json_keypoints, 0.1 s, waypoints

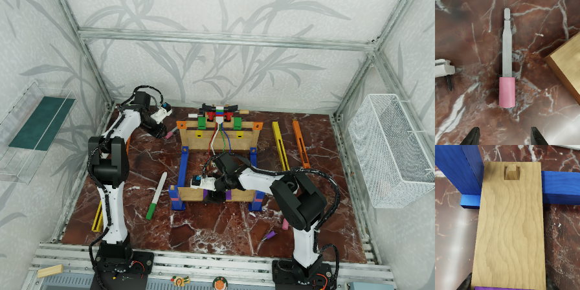R 257 48 29, -6 64 -76, 100 8 -1, 54. L 526 264 70, 37 -25 -90, -56 -83 0, 43. Camera -155 -23 967, 57 3 -82, 6 -100 0
{"right": {"points": [263.7, -29.5, 120.7, 219.7, 44.9, 29.5, 293.9, 50.4, 28.6]}, "left": {"points": [481.6, 293.8, 177.3, 507.9, 237.7, 69.7, 543.6, 290.0, 69.8]}}

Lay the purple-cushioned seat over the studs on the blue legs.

{"right": {"points": [262.8, -32.1, 120.6, 224.8, 40.9, 27.5, 288.6, 45.8, 27.3]}, "left": {"points": [481.2, 294.0, 177.4, 508.1, 238.1, 70.1, 543.1, 289.8, 70.1]}}
